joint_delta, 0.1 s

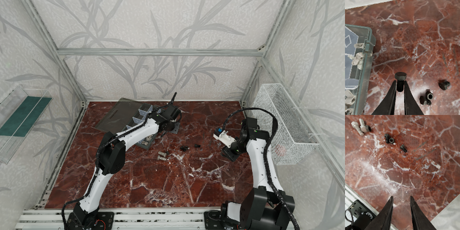R joints -14 75 65 -68 -19 -55, 258 -311 154, 27 27 -93, 69 -72 -1, 31. L joints -42 134 117 -39 -8 -20, 455 -70 82, 49 -27 -83, -35 -93 10, 13. Camera -118 -62 888, 64 0 -77, 0 -100 0

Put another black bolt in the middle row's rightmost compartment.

R500500500500500500499 L539459485552528573487
